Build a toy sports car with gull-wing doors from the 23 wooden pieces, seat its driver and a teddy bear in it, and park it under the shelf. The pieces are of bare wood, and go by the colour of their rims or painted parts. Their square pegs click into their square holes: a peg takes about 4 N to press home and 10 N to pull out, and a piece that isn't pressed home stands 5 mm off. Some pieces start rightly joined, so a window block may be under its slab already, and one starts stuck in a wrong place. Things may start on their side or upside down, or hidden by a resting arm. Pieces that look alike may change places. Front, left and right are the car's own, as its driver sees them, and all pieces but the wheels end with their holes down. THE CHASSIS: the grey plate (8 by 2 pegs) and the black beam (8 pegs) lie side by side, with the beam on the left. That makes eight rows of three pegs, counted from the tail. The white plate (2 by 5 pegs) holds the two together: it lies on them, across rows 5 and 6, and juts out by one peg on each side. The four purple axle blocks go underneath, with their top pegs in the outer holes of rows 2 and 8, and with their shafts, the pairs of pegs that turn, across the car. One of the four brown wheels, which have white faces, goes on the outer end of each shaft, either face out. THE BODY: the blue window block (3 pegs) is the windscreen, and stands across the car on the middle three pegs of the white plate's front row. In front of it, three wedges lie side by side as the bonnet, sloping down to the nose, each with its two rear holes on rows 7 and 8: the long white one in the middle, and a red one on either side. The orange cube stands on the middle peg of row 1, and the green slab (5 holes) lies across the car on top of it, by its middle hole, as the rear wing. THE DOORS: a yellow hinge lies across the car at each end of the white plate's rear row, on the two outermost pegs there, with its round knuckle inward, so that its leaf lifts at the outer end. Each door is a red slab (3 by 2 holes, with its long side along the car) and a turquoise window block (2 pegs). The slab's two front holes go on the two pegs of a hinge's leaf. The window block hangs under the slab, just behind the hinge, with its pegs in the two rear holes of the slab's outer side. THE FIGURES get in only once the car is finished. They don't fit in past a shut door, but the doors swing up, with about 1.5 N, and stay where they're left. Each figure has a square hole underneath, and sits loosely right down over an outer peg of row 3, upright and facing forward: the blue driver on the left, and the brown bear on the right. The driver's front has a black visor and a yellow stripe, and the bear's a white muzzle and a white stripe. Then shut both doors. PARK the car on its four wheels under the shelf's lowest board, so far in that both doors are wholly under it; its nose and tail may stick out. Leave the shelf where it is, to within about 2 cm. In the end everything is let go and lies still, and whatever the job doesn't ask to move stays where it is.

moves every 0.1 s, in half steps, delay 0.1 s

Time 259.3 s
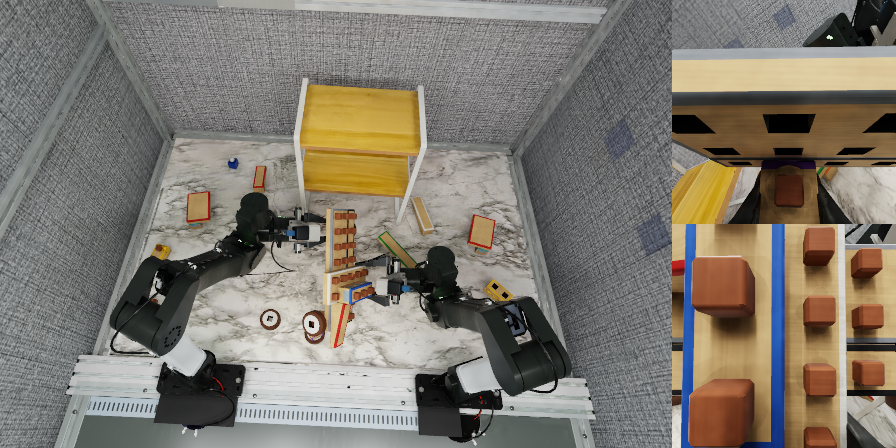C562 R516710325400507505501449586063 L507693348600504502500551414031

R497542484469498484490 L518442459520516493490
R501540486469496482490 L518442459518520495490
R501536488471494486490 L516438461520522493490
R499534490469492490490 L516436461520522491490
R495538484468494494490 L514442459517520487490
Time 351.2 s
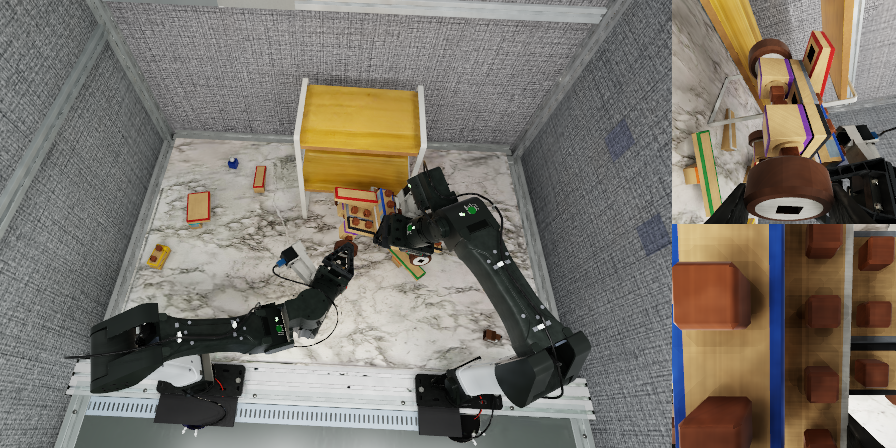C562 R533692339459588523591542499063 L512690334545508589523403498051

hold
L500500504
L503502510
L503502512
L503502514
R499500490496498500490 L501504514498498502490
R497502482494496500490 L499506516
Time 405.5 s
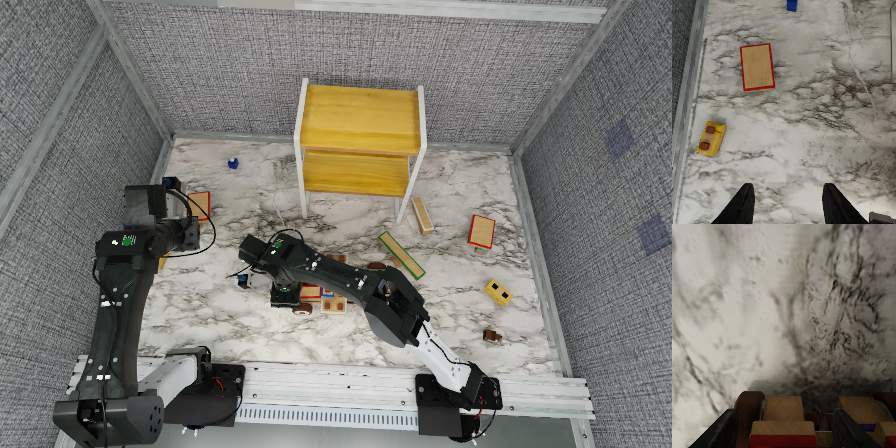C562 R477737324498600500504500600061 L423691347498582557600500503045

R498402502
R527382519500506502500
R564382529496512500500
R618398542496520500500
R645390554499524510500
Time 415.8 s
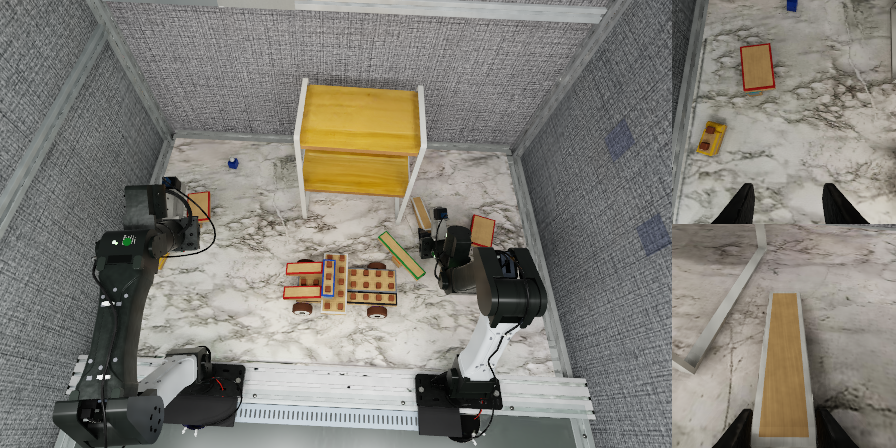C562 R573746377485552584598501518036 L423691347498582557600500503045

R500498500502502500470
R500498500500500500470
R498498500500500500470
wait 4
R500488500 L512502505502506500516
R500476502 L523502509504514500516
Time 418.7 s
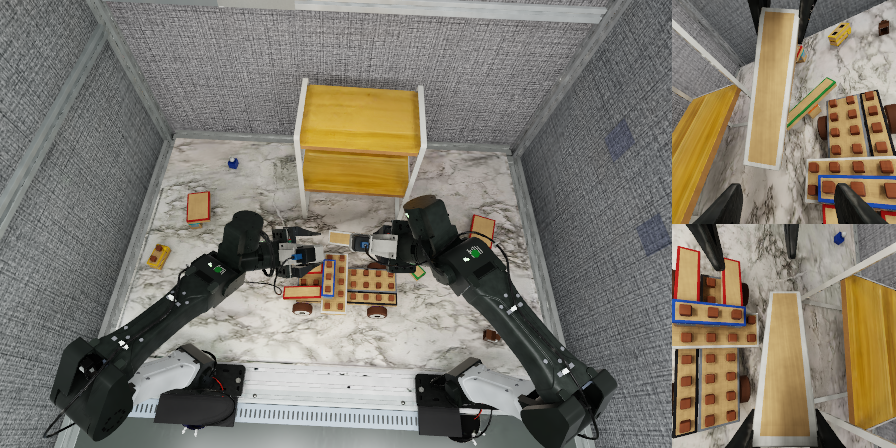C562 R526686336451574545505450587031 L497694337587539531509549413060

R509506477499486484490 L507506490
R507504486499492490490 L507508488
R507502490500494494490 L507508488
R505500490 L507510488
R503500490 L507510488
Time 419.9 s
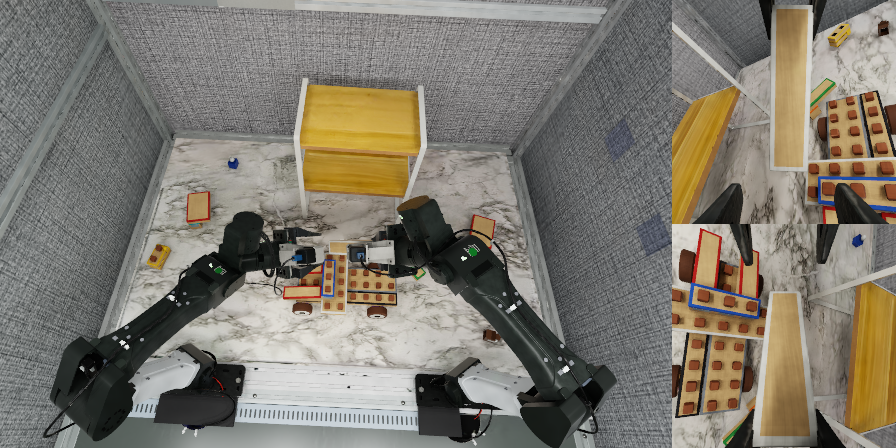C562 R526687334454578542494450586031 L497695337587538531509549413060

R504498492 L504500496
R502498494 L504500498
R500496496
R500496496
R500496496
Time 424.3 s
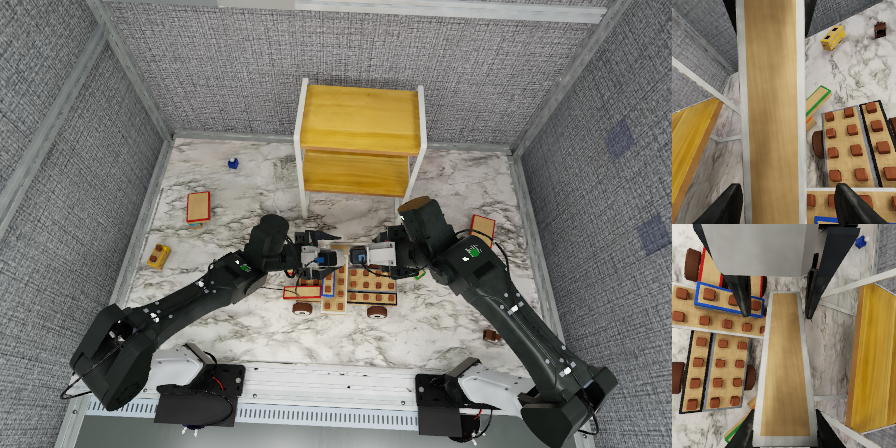C562 R526686333454578542492450586031 L508700338588538527505549413060

L498500504
L498500504
hold
hold
L500500502500498500460
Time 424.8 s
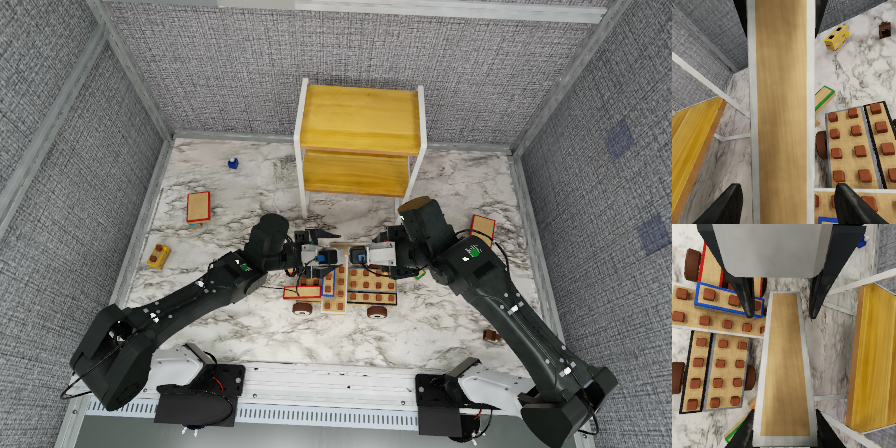C562 R526686333454578542492450586031 L508700339588538528507549413060

L500498502500498500460
L500498502500500500460
L500500500500500500469
L500500500500500500469
L500500498500500500469
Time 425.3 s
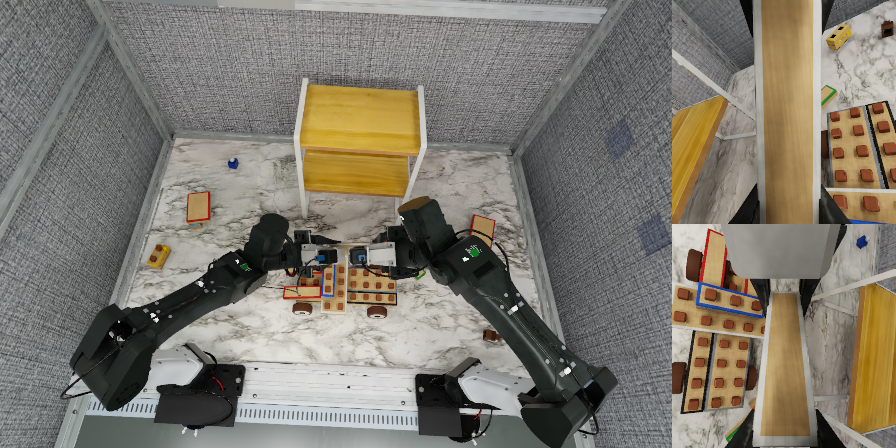C562 R526687333454579541492450586031 L508700339588538529507549413031

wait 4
R500500502500502500516
R500500502500502500516
R500500502500502500514
R502504498
R504506496
R504506496
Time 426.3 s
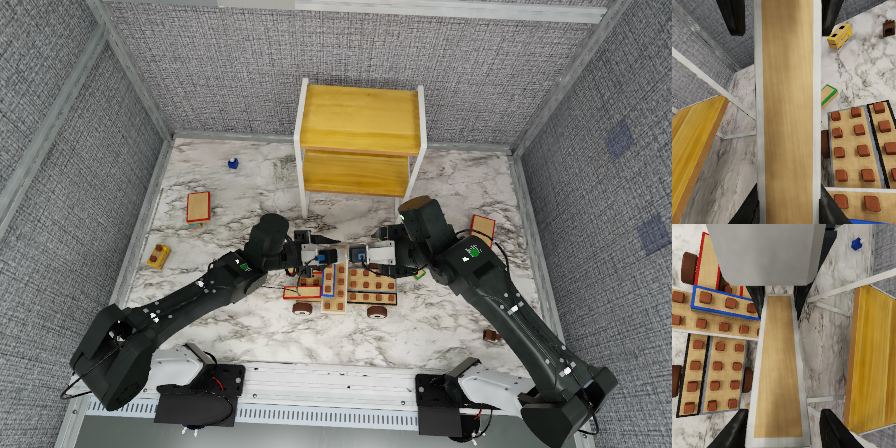C562 R526686334453578542494449586046 L508700339588538529508549413031

R504506496
R506506496
R509496489 L492506502496500504490
R515486485 L486514507495498510490
R534460470 L463532514487496523490
R552434459494502496500 L443544523482494535490
R571464480478532501500 L411556519471492548490
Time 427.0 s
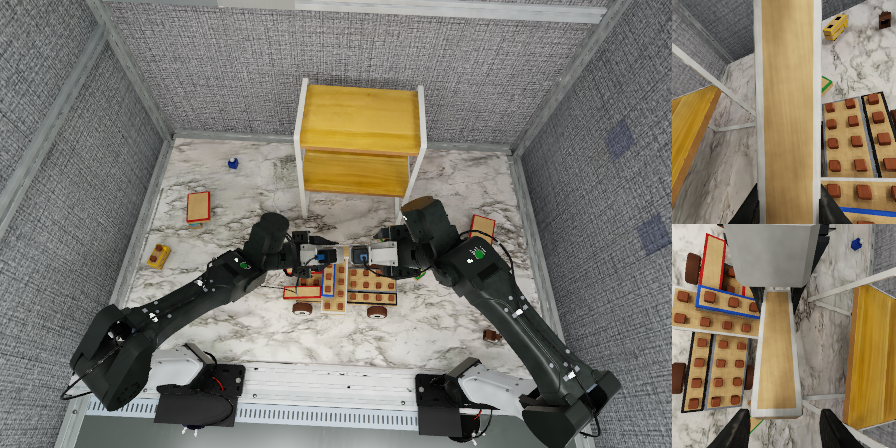C562 R527682332453577543494449586046 L505702340585544529506546411031

R584514503460560504500 L388572502459494558490
R589574521442584507500 L368576471447498563490
R588600531436596510500 L359574446437502564490
R590610531438604509500 L361564418433506556490
R592610529442608509500 L368556399431510550490
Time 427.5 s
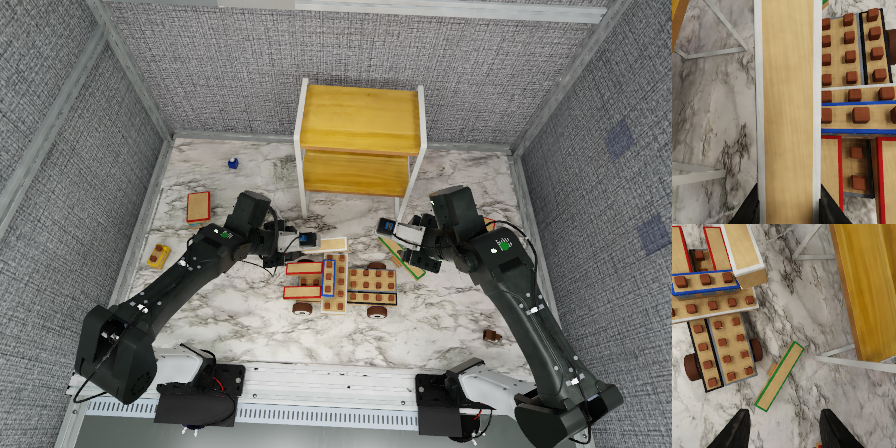C562 R542684336465583544534468588046 L484709343565573521503526403031

R595604523449612511500 L407564411446510535490
R597600519453614511500 L444572433463510522490
R593592513458610508500 L471562454479510511490
R589584507464604506500 L482552467484508505490
R572570500470586504500 L487530481490504503490
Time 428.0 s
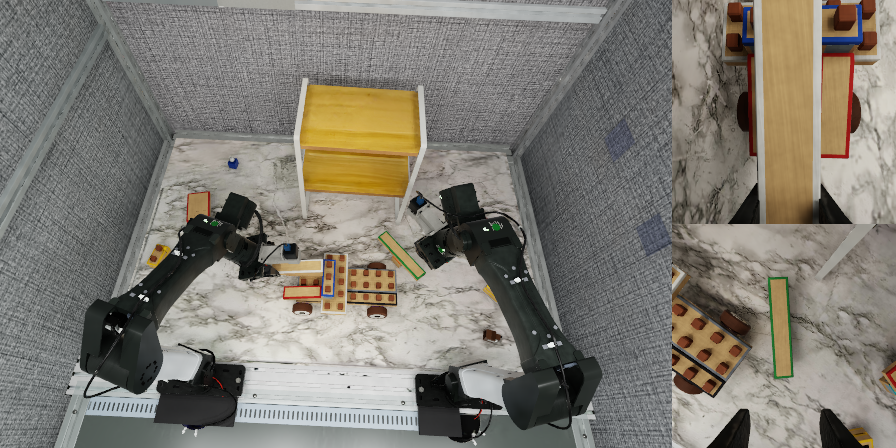C562 R559702341485593534586495552046 L471719334551586501498503400031

R562558497476572501500 L493518488494504500490
R544542494482552499500 L495514486492504500490
R534534492486536497500 L493514484492504500490
R524526491488522497500 L493514484490502501490
R520522491488512497500 L493514484490502501490
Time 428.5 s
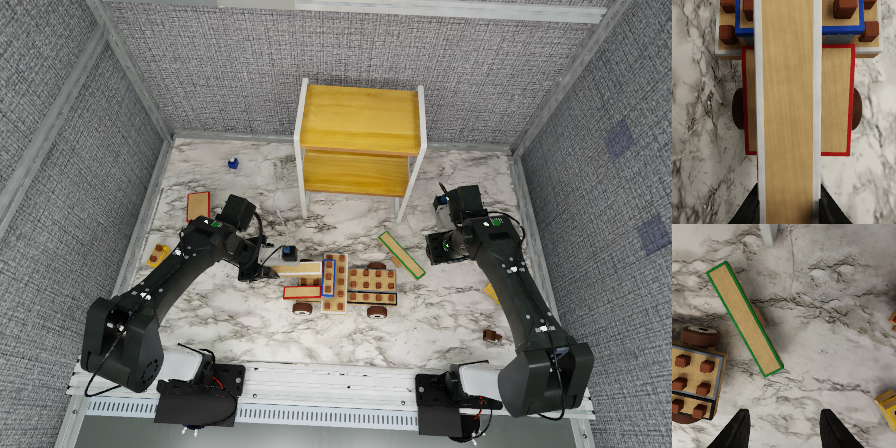C562 R567709342493595529598502518046 L470720334551586501497503400031

R517520489488508495500 L493514484490502501490
R515518489488504495500 L495514484490502501490
R513518489490504495500 L495514482490502501490
R513518487490504495500 L495514482490502501490
R513516487490502495500 L495514482490502501490
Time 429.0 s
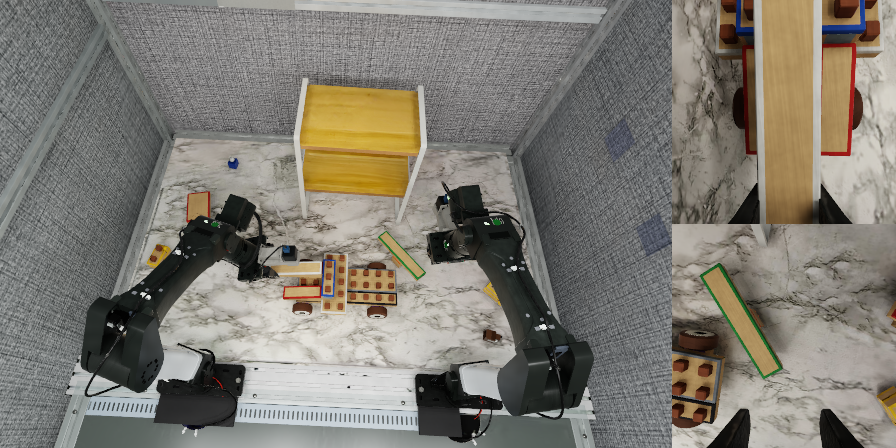C562 R567709342493595529599503514046 L470720334551586501497503400031

R513516487490502495500 L495514482490502501490
R513516487490502495500 L495514482490502501490
R513516487490502495500 L495512484492502500490
R513516487490502495500 L497506488494502500490
R513516487490502495500 L500502492
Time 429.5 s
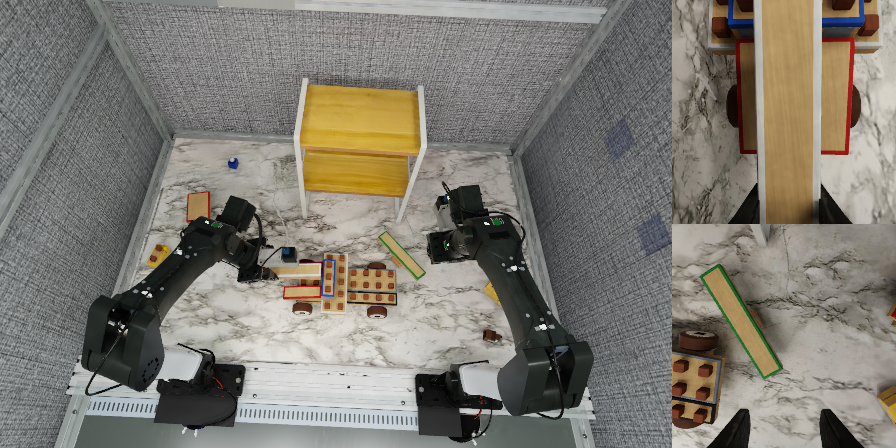C562 R567709342493595529599503514046 L470722333550586500497502400031

R513516487490502495500 L500500492
R509514487490500495500 L500500492
R505510490494500496500 L500500494
R504504494 L500500492
L500500492
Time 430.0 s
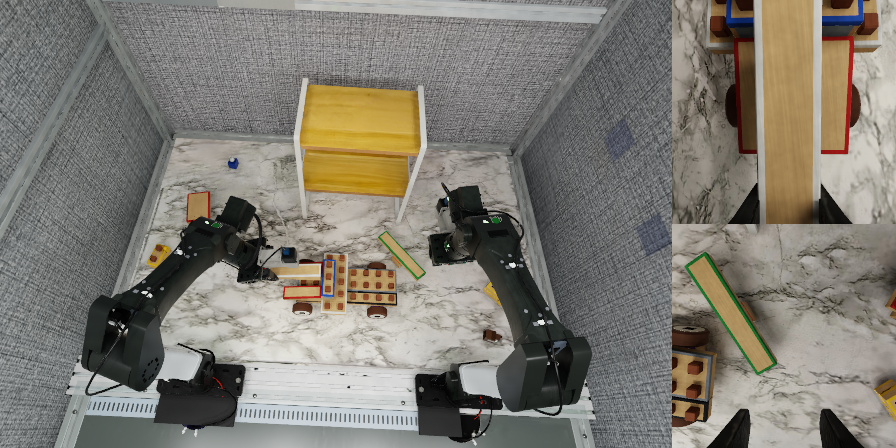C562 R569711341496597525599501513046 L469722333550586500497502400031

L500500492
L500500492
L500500492
L500500494
L500500496
hold
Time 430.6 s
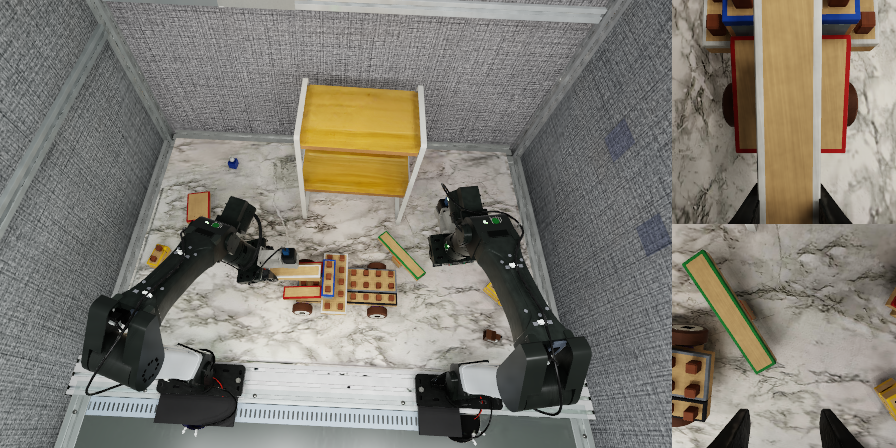C562 R569712340496597525599501513046 L469722332550587499496501400031

hold
hold
L502508498
L500526498498500504490
L498534498
L500524504
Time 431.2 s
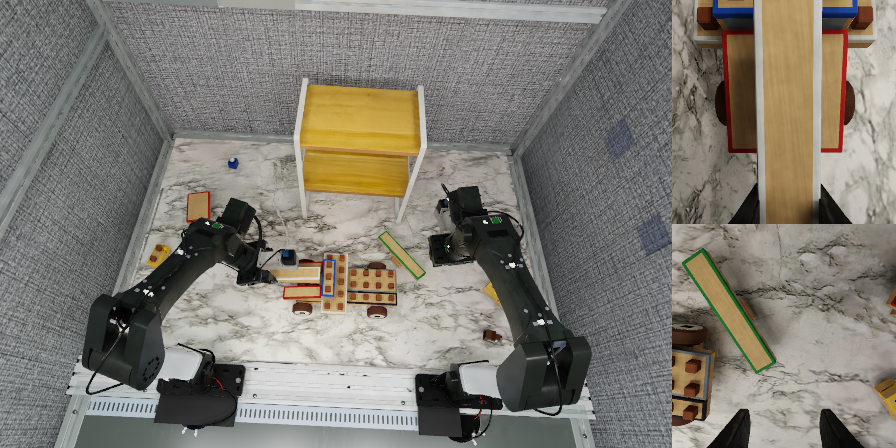C562 R569712340496597525599501513046 L469724331550587497496498400031

L500510508506500504490
L503500512508500502490
L501500510506500504490
L500500508506500504490
L500500506506500504490
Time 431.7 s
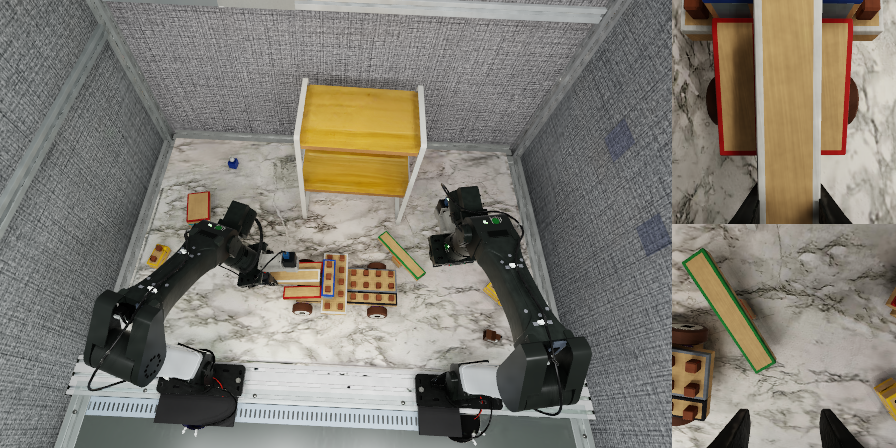C562 R569712340496597525599501513046 L469726331549587496496498400031

L498500508506500504490
L498500508506500504490
L498500506
L498500506
L498500506
L498500506
L498500506504500504490
L500500506
L500500504
L500498504
L502498504
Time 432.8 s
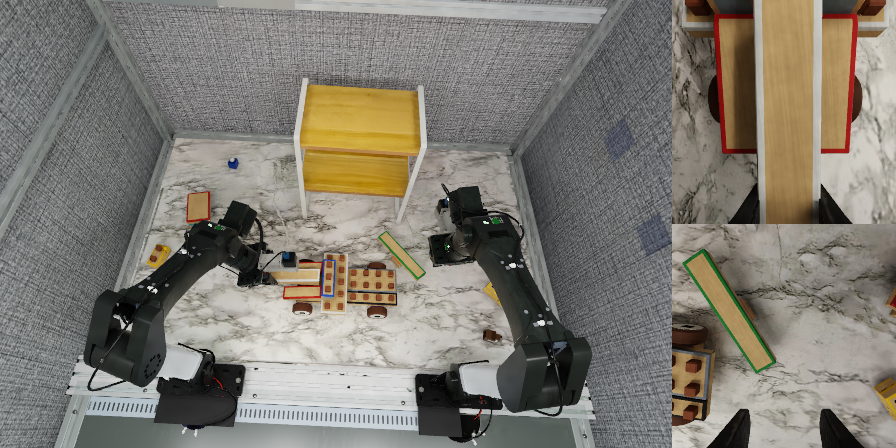C562 R569711340496597525599501513046 L468727332548587497496499400031

L502498504
L502498504
L502498504
L502498504
L502498504
hold
hold
hold
hold
hold
L502498502
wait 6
L502500502
L504502502
L502506502
L502506500
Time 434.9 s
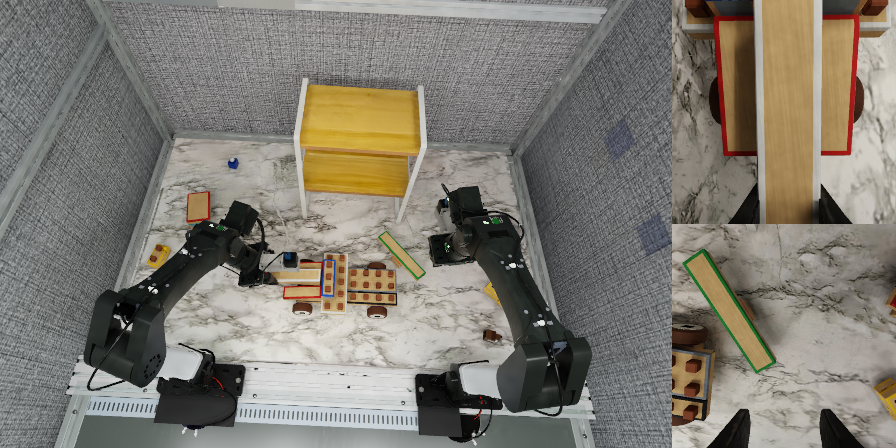C562 R569711340496597525599501513046 L469727332548588498496500400031

L500508500
L500510498496500500490
L500512498
L500514498
L500510498496500500490
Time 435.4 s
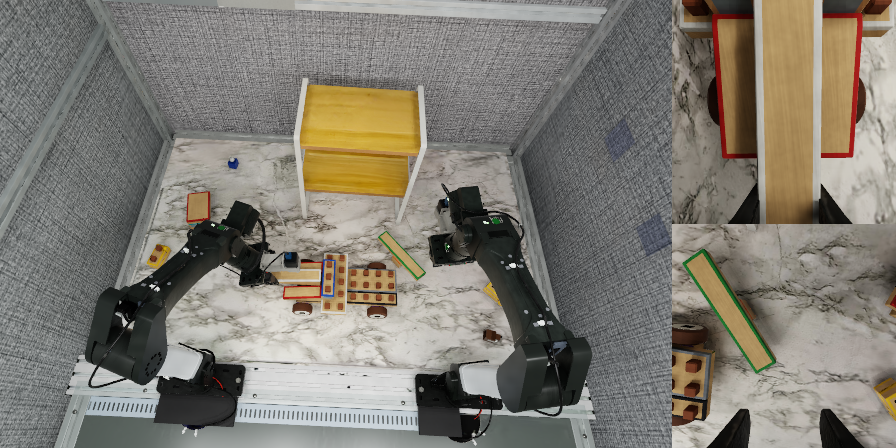C562 R569711340496597525599501513046 L469728332548588497496499400031

L500508498
L500508498
L500506498
L500504498
L500504498
L500504498
L500504498
L500504498
L500504498
L500504498
L500504498
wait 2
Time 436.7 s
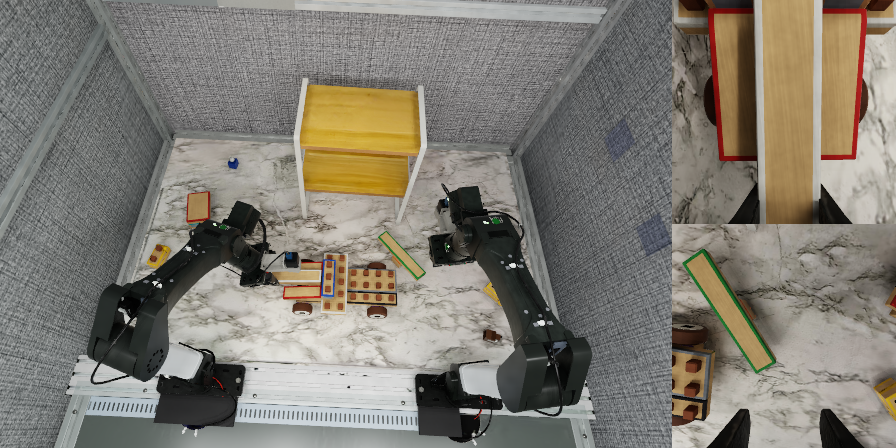C562 R569711340496597525599501513046 L469729332547588496496498400031

hold
hold
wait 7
L502504498
L506512500504500500490
L506516500506498498490
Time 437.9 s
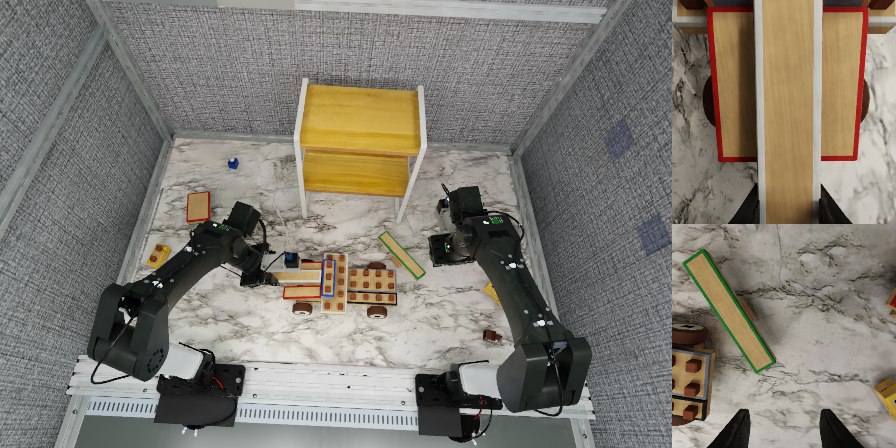C562 R569711340496597525599501513046 L469729332548588496496498400031

L506512502
L504500504
L502494504
L500494502
L500494502
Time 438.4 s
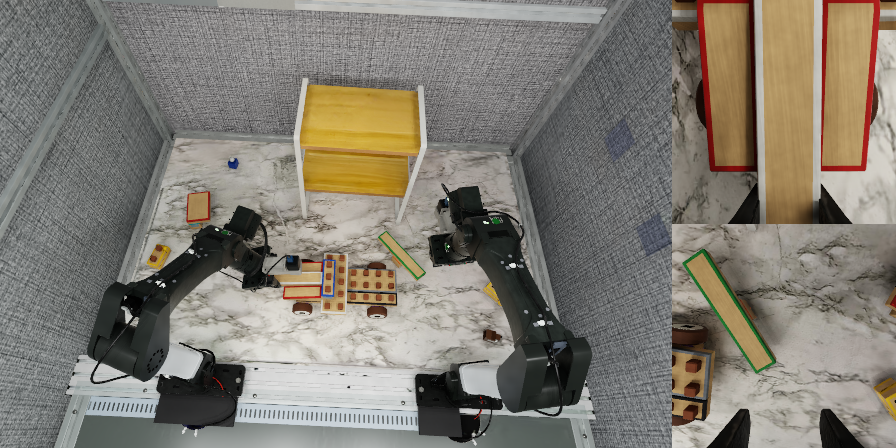C562 R569711340496597525599501513046 L470732332549587497497499400031

L500494502
L500494502
L500494502
L500494502
L500494502
L500494502
L500494502
L500494502
L500496502
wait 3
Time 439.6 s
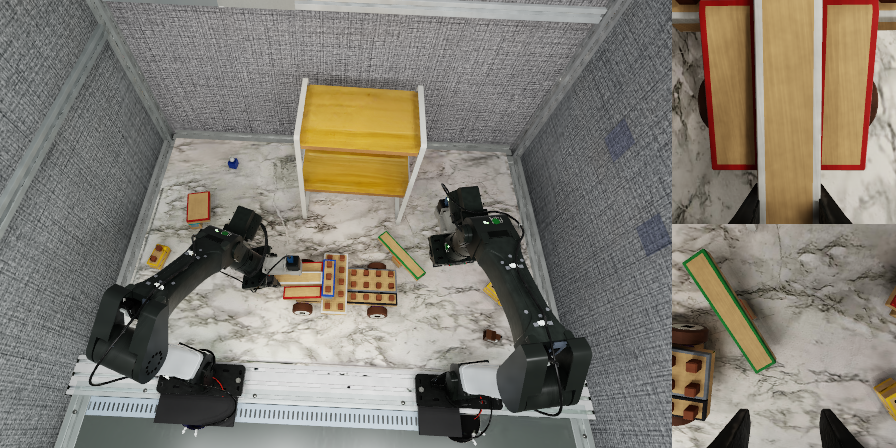C562 R569711340496597525599501513046 L470731332548588498497500400031

L500502502
L500504502498500500490
L502506502
L502508502
L500510502496500502490
L500512502
L502514502
L502516502494502502490
L500520502494502502490
L500520500492500504490
L498518500494500504490
L498516502494500504490
L496516500494500504490
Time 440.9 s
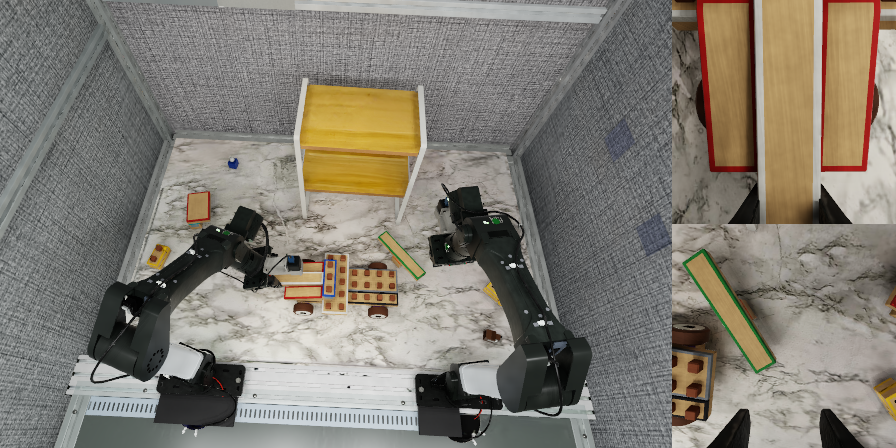C562 R569711340496597525599501513046 L471732332549587497496499400031

L496516500494500504490
L496516500494500504490
L496516500494500504490
L496516500494500504490
L496514500494500504490
L496514500496500504490
L496512502
L496510502
L496510500
L494510500
L494510500
L496510500
L496510500
L494510500
L494510500
L496510500
L496510500
L494510500
L494510500
L494510500
L496510500
L496510500
L496510500496500504515
L494508500498500504515
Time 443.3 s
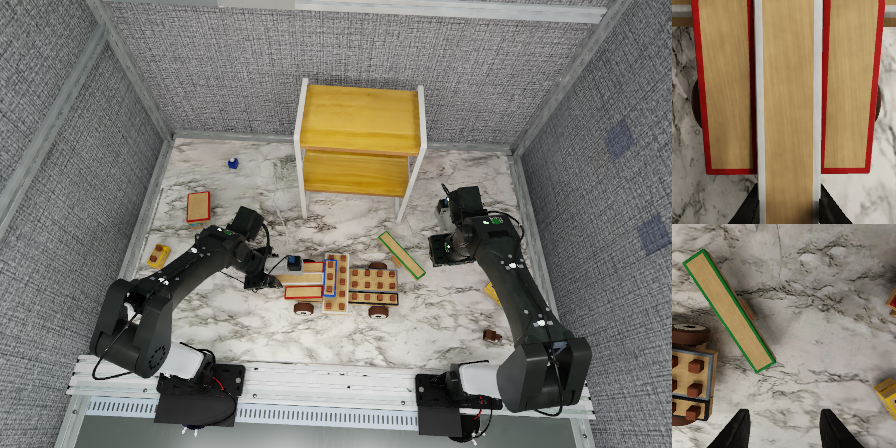C562 R569711340496597525599501513046 L471733332549587496496498400031

L494508500498500504514
L496506500
L498504500
L498504500
L498504500
L498504498
L496490498
L494476498500500500500
L484442501
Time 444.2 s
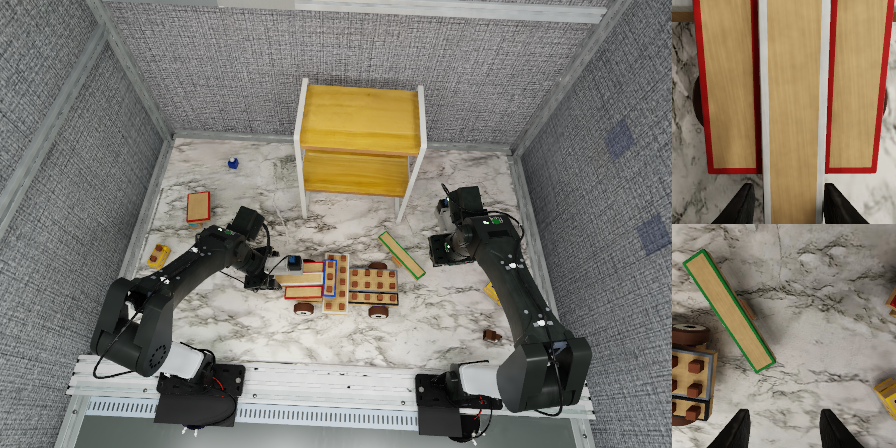C562 R569711340496597525599501513046 L471733332548588497496498400045

L478410501502500498500
L514396503501502510500
L556402495497506526500
L591438481496506536500
L599476471494498542500
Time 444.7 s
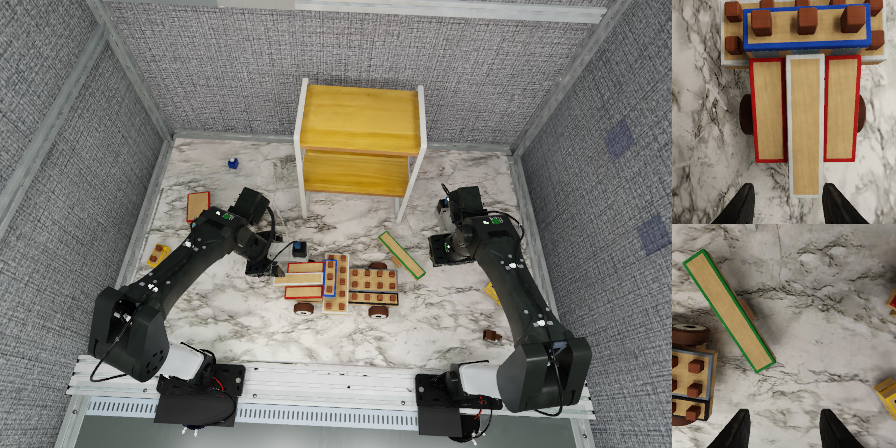C562 R569711340496597525599501513046 L477716335544590499493503400045

L561516473494488538500
L533528486498484530500
L506526500501484520500
L496520508503488512500
L495510510502492506500
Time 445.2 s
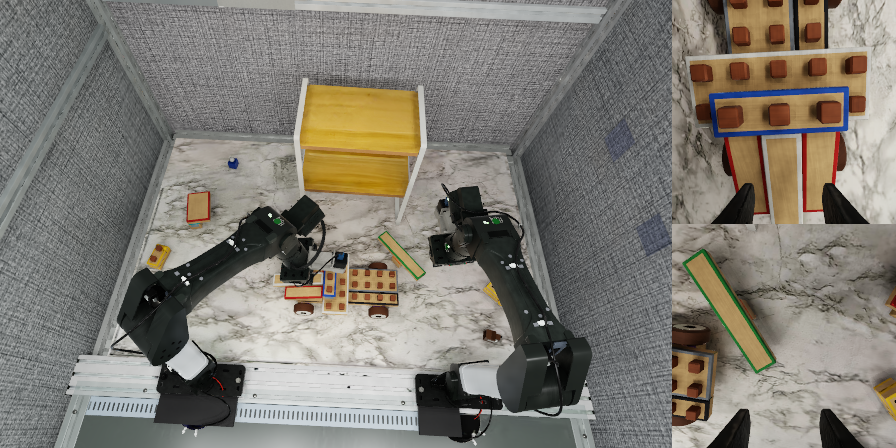C562 R569711340496597525599501513046 L490718330528596498493500400045

L496508504
L498508502
L498508500
L498508500
L498508500
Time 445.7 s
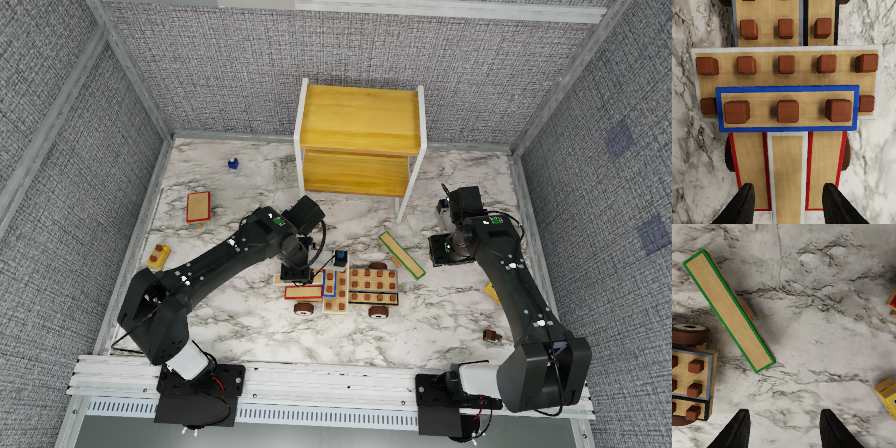C562 R569711340496597525599501513046 L490718331527596499495500400045

L498508500
L496508500
L498506500
L498506498
L498504498
L498504498
L498504498
L498504498
L498504498
L498504498
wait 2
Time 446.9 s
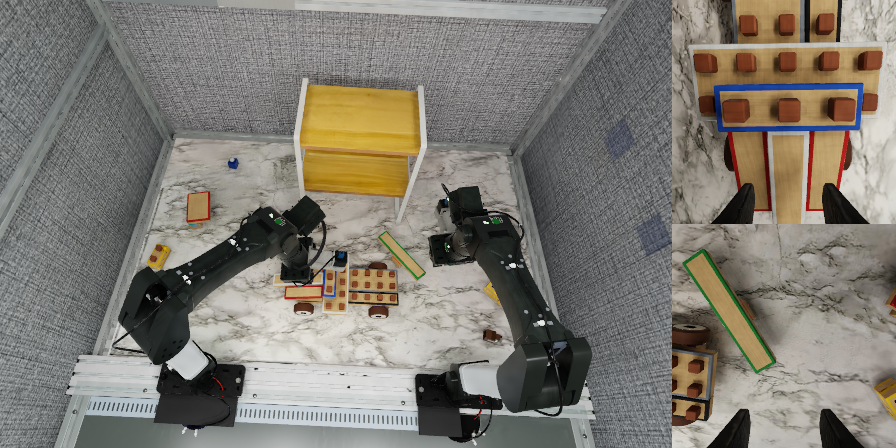C562 R569711340496597525599501513046 L490719331526597499496500400045

hold
hold
L502502500500500500460
L504502500500500502460
L504502500500500502475
L502502500
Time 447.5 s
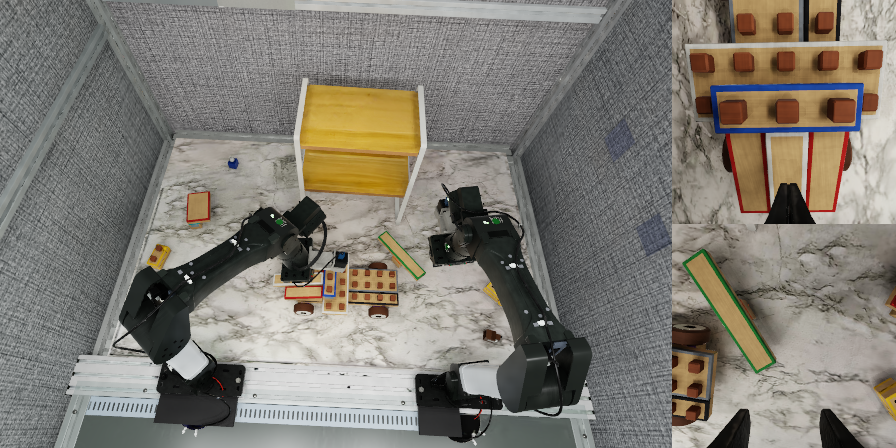C562 R569711340496597525599501513046 L490720331525597499495500400001

L502500502
L500500502
L502504502
L500508502
L502514502
L502516502
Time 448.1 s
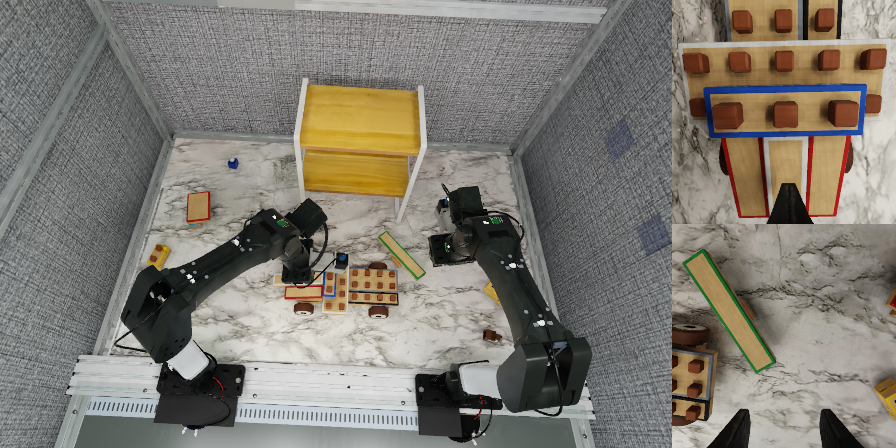C562 R569711340496597525599501513046 L490721331524597498495500400000

L502518502
L502516504
L504512504
L504510504
L498518500500500502500
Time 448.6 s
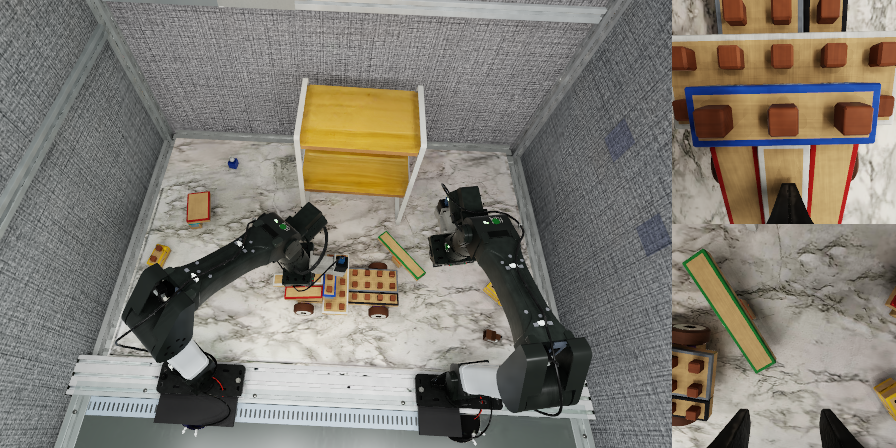C562 R569711340496597525599501513046 L490725331524597498495499400000

L492528496496498504500
L486532493494498508500
L479538489493498512500
L473544485489498517500
L467550482487498521500
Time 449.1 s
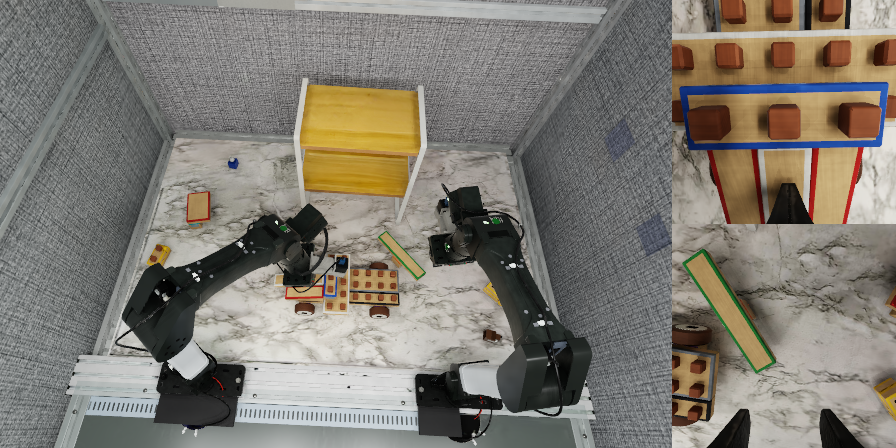C562 R569711340496597525599501513046 L490726331525597498495500400000

L463554478485498523500
L457560474483498525500
L457554476485498525500
L457554476485498525500
L469540484489498519500
L481526491495498510500
L492510498498498504500
L502496506502500498500
L502496506
L500498506
L498498504
L498498504
L498498504
L498498504
L498498504
L498498504
R492506506500492500500 L500486502
R485510513500484500500 L500474500
R461526528498462500500 L502442502502494502500
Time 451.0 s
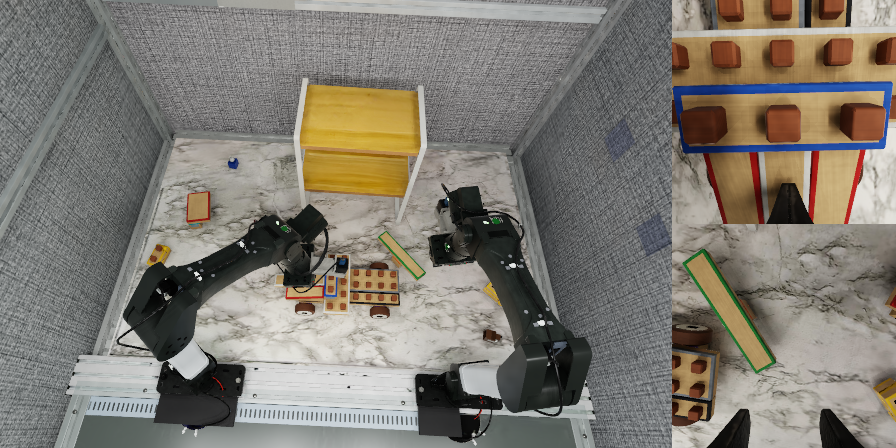C562 R569711340496597525599501514046 L490726330525597498495499400000

R440542543498444498500 L504410502504488506500
R415560553498424500500 L506414504517456513500
R399564560502414502500 L502436498527426523500
R419560551506432504500 L498460494537402522500
R438558541508450506500 L498456508549390513500
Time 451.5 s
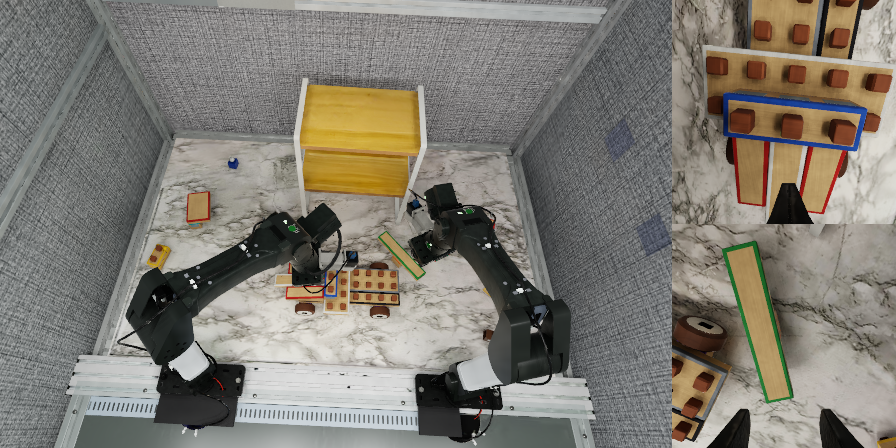C562 R559722347491598518588500547046 L494718329516598509512507401000

R463542528506472506500 L503448524562384493500
R477538513502484506500 L508444532571382476500
R482530505498490504500 L514444527576386458500
R484522499498492504500 L515448523579392446500
R486518497496494502500 L517450517578400430500
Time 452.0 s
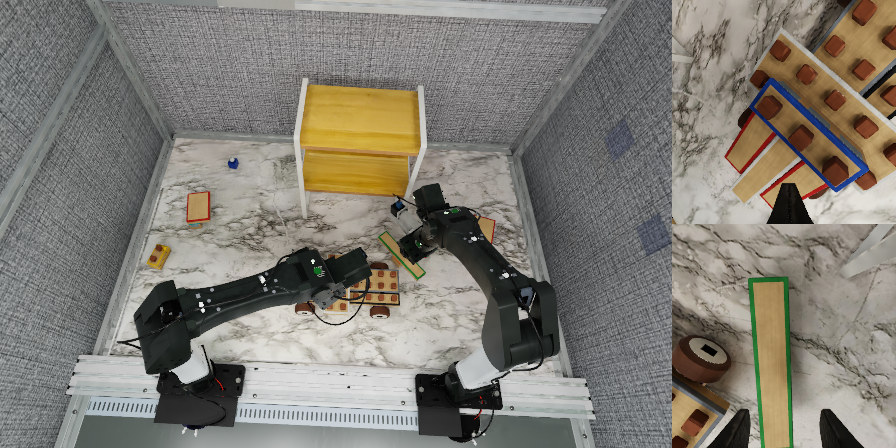C562 R554727352487597522581498559046 L497715326500589545564535431000

R486518493494494502500 L521446515580406417500
R485518491494494502500 L521442511575418410500
R487518491494494502500 L523438509571430406500
R487518491494494502500 L513454523556448423500
R487518491494494502500 L508468536543462438500
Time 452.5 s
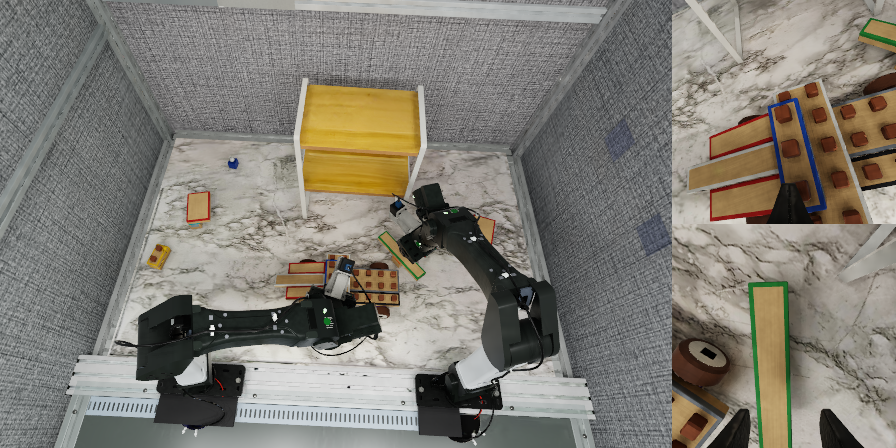C562 R554727352486596523580497559046 L502715323502564576596521480000

R487518491492494502500 L502474540530474456500
R487518491492494502500 L502474536522482471500
R487518491492496502500 L500470530517488481500
R487518491492496502500 L497470522513490487500
R487518491494496502500 L493474518512492491500
